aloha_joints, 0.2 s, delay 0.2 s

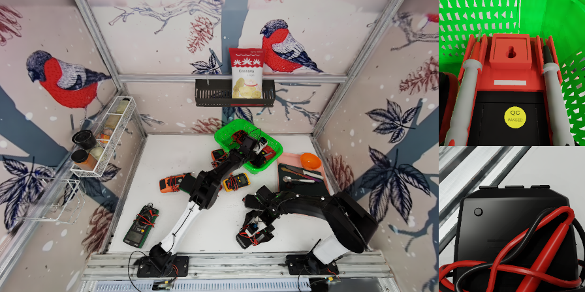R joints 38 94 40 -33 -41 -86, 119 -69 20, -40 54 -74, 81 58 -1, 84. L joints -38 157 142 -25 14 8, 522 -159 61, 43 -64 -63, -81 -59 5, 73. Camera -91 91 887, 64 -2 -77, -1 -100 1
[-0.665, 2.737, 2.483, -0.428, 0.253, 0.134, 0.81, 0.670, 1.639, 0.697, -0.577, -0.722, -1.501, 0.94]

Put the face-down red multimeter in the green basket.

[-0.666, 2.766, 2.493, -0.431, 0.237, 0.152, 0.36, 0.670, 1.639, 0.697, -0.577, -0.723, -1.501, 0.93]
